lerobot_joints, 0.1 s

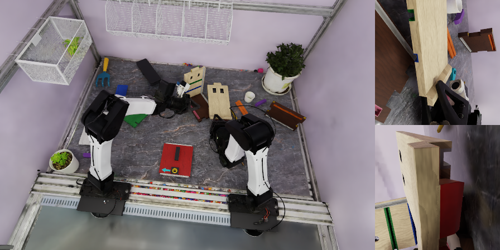R joints 32 123 24 86 20 103, 381 -137 41, 96 18 -20, -21 8 -97, 24. L joints -29 115 68 12 39 -49, 393 -40 107, 23 -87 -44, -15 -48 87, 0. Camera -160 -30 888, 50 3 -87, 10 -100 2
{"right_j1.pos": 32.0, "right_j2.pos": 122.9, "right_j3.pos": 24.0, "right_j4.pos": 86.0, "right_j5.pos": 20.1, "right_j6.pos": 102.7, "right_grip.pos": 26, "left_j1.pos": -29.1, "left_j2.pos": 115.0, "left_j3.pos": 68.0, "left_j4.pos": 11.7, "left_j5.pos": 39.4, "left_j6.pos": -49.3, "left_grip.pos": 0}

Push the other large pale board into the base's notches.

{"right_j1.pos": 32.3, "right_j2.pos": 122.3, "right_j3.pos": 23.6, "right_j4.pos": 88.8, "right_j5.pos": 19.5, "right_j6.pos": 102.0, "right_grip.pos": 15, "left_j1.pos": -29.1, "left_j2.pos": 115.0, "left_j3.pos": 68.0, "left_j4.pos": 11.7, "left_j5.pos": 39.4, "left_j6.pos": -49.3, "left_grip.pos": 0}
